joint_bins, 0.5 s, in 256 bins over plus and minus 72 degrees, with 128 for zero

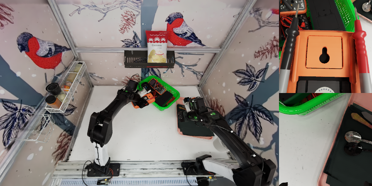R joints 16 67 61 -50 3 3, 293 -237 188, 52 10 -85, 19 -98 0, 79. L joints -23 109 95 -38 29 29, 421 36 187, 29 -64 -72, -89 -45 4, 81. Camera -91 91 887, 64 -2 -77, -1 -100 1

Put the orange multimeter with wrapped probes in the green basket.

128 127 127 129 128 128 224 106 165 184 125 103 102 113
